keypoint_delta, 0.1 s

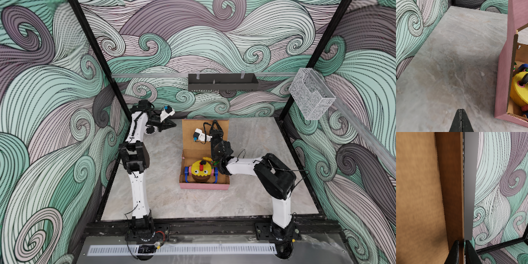R 84 607 579, 0 -25 97, 1 -97 -25, 7. L -144 685 636, 84 51 19, 25 -5 -97, 0. Camera 890, -1 76 65, 100 1 0

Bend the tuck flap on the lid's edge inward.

R504508500505519504503493500 L500492493500499503500498503
